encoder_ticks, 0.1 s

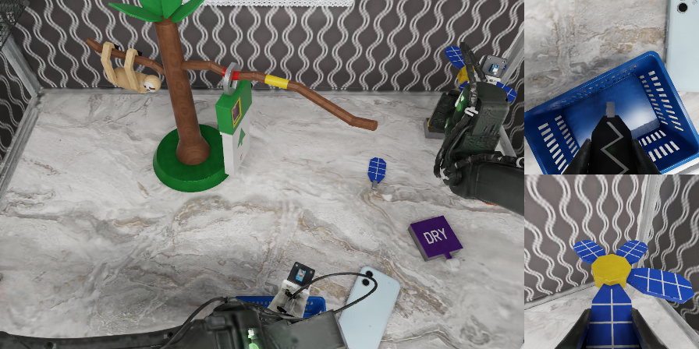R joints -2 111 66 31 21 6, 553 -387 181, 89 -40 -23, -41 -91 -1, 36. L joints -75 96 63 -39 -20 -46, 145 -26 78, 39 -18 -90, -44 -90 -1, 36. Camera 0 4 714, 57 0 -82, 0 -100 1
2027,3313,2800,2404,2292,2115,36,1191,3140,2764,1601,1824,1521,36

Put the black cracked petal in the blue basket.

2037,3317,2787,2407,2307,2112,0,1191,3140,2764,1601,1824,1521,0
